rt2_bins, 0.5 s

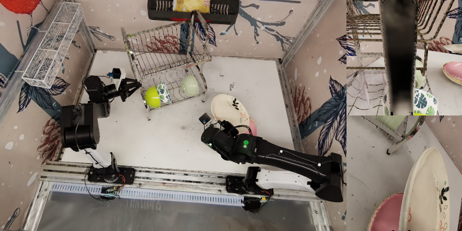R 201 -140 192, 84 3 -55, 44 -64 63, 7. L 358 215 215, 43 -90 0, -90 -43 1, 18. Camera -176 32 951, 47 2 -88, 7 -100 1

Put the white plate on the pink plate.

0 127 109 82 102 134 113 255 128 128 128 128 128 128 255
